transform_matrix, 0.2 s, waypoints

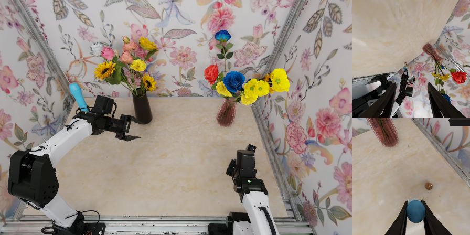R 241 -352 97, 65 -22 -73, -42 -90 -9, 29. L 362 83 193, 20 -79 -59, 80 -21 56, 59. Camera -136 -82 870, 65 1 -76, 0 -100 0
right matrix: 0.637 -0.416 0.649 0.241 -0.362 -0.905 -0.225 -0.352 0.680 -0.092 -0.727 0.097; gripper: 0.029
left matrix: 0.565 0.801 0.198 0.362 0.580 -0.215 -0.786 0.083 -0.587 0.559 -0.586 0.193; gripper: 0.059

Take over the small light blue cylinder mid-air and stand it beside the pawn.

right matrix: 0.641 -0.431 0.636 0.238 -0.324 -0.902 -0.285 -0.362 0.696 -0.023 -0.717 0.091; gripper: 0.000
left gripper: 0.060
